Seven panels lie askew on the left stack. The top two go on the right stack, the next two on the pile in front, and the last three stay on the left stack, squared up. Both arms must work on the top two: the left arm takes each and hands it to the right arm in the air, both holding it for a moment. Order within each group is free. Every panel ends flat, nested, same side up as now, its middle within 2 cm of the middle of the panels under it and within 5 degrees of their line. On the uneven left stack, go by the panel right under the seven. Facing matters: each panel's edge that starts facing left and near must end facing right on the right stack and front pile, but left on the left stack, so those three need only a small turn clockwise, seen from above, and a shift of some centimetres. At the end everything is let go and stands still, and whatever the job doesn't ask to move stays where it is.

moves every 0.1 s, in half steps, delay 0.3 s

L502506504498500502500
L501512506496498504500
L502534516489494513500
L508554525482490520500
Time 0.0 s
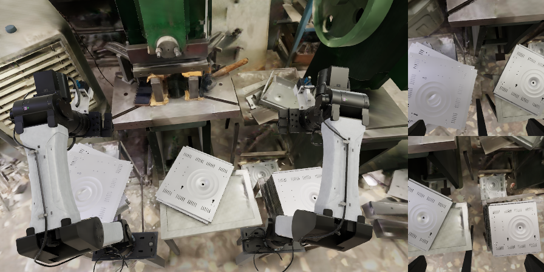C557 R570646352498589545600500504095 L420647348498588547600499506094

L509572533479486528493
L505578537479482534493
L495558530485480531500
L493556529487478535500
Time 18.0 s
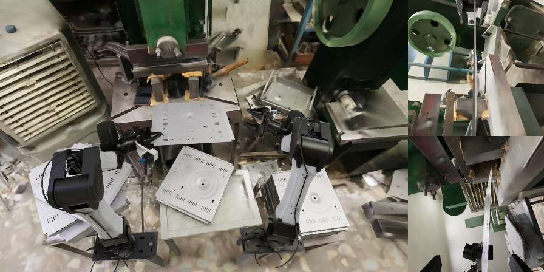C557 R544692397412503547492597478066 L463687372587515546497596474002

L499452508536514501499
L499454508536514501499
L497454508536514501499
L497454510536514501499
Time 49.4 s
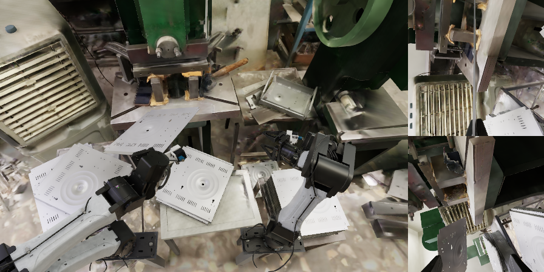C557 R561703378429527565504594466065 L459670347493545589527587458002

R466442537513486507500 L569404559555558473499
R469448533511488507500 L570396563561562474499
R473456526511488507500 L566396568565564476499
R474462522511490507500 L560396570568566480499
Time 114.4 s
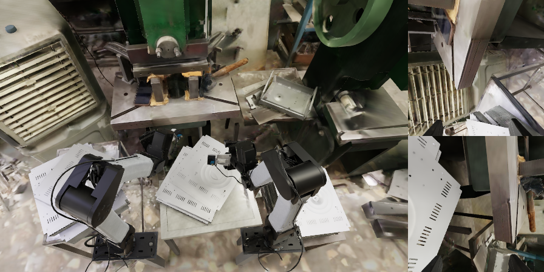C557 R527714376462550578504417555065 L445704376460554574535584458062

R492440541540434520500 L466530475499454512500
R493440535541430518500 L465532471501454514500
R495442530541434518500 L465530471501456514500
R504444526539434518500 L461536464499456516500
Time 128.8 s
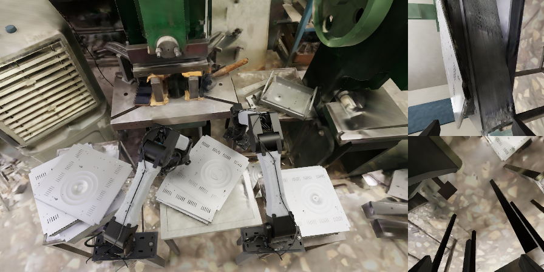C557 R542758399499600501582501443084 L429738357406532489532595504068

R471502485504492500500
R463494486504492500500
R455488486504490500500
R451482487502490502500
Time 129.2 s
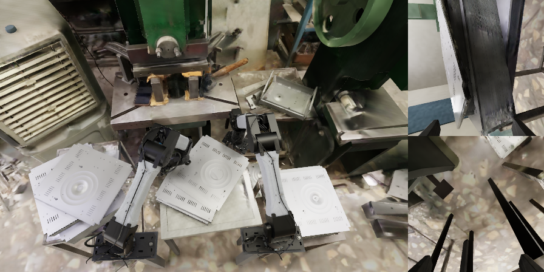C557 R541763396500600500583500444084 L429738357406532489532595504068

R449476491504490502500
R450474495504490502500
R450474493504490502500
R451472491504490504500
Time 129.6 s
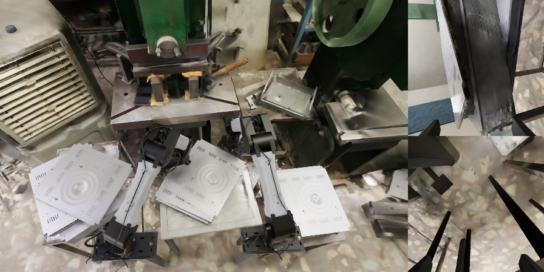C557 R535765393501600499586499448084 L429738357406532489532595504068

R451472489504492504500
R451472489504492504500
R449470491504492504500
R447470491504490504500
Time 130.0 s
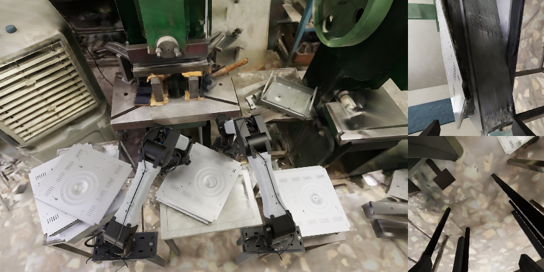C557 R528766391502600499588498453084 L429738357406532489532595504068

R449470489504490504500
R453470490504492504500
R461470490504494504500
R463474485499494506500
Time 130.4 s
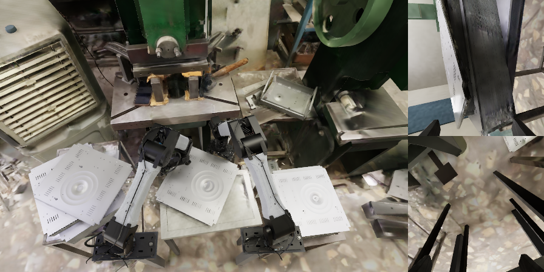C557 R521766388502600500591498458084 L429738357406532489532595504068

R469476483497494506500
R474478481495494506500
R481478486495494508500
R485478491495494506500
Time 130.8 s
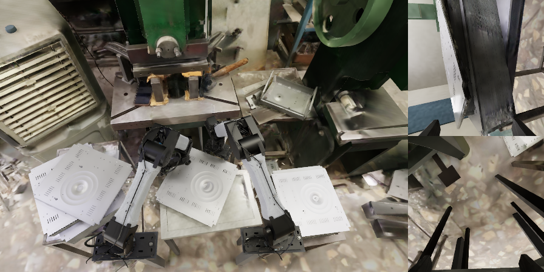C557 R519765388503600503591498458084 L429738357406532489532595504068

R494470501495494506500
R503460510495494506500
R509440509495494506500
R513422507497496506500
R514404501497496506500
R514394501501498506500
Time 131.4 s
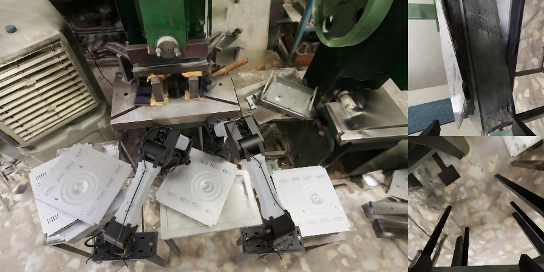C557 R518764388503600502591498460084 L429738357406532489532595504068

R512404499501498506500
R511422495
R509446493
R509460493
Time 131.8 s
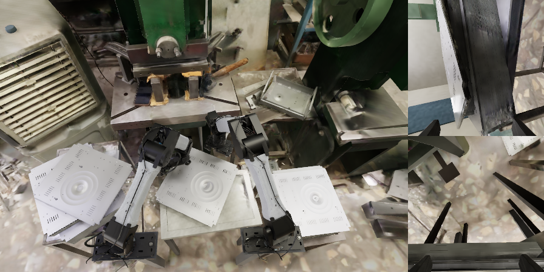C557 R520752388503600502592498460084 L429738357406532489532595504068

R509468495
R506468501
R504466504
R501466508501500506500
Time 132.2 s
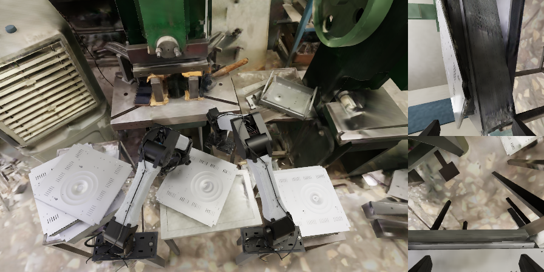C557 R521749387503600500592497461084 L429738357406532489532595504068

R501466508501500506500
R501466508501500506500
R501466510503500506500
R501466512503500506500
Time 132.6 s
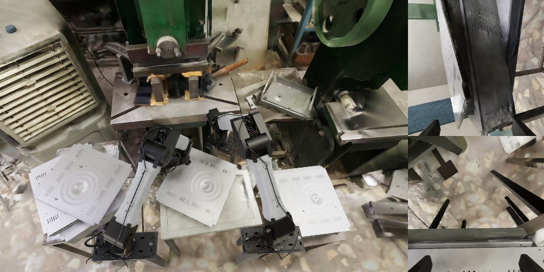C557 R521749386504600499592496461084 L429738357406532489532595504068

R501466514505500507500
R501466514505500507500
R501466514505500507500
R501466514505500507500
R501466514505500507500
R501470510503498506500
R500482504
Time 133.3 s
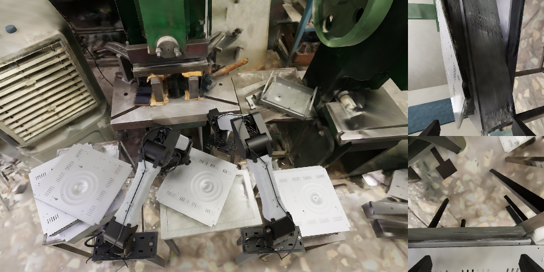C557 R521749386503600499592496461084 L429738357406532489532595504068

R500496496
R499506492
R499506492
R501506492
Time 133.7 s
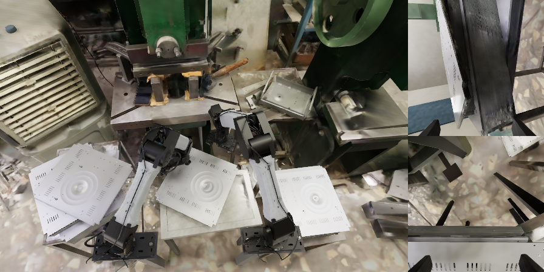C557 R521745388501600502592500461084 L429738357406532489532595504068

R501506494
R501506494
R501506494
R501506494
R501506494
R501506494
R501506494 L492500499
R501506494 L484500499
R501506494 L460502498
R501506494 L438502500
R500506496 L419500504
R500506496 L414494516508506497500
